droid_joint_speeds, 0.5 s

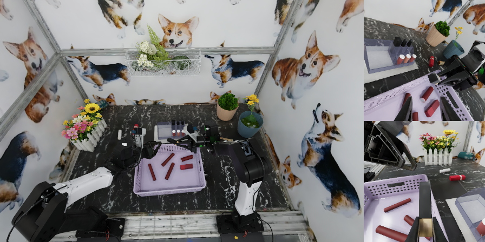R joints 14 107 51 27 -69 -22, 348 -42 139, 5 98 -18, 100 -6 -7, 16. L joints -31 75 32 26 14 -32, 321 65 181, 68 -68 -30, -44 -69 57, 35. Camera -129 -44 889, 64 -2 -77, -3 -100 0

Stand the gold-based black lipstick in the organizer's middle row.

[-0.01, 0.02, 0.00, 0.05, 0.00, 0.03, 0.99, -0.26, 0.08, 0.27, -0.32, -0.38, -0.56, 0.62]
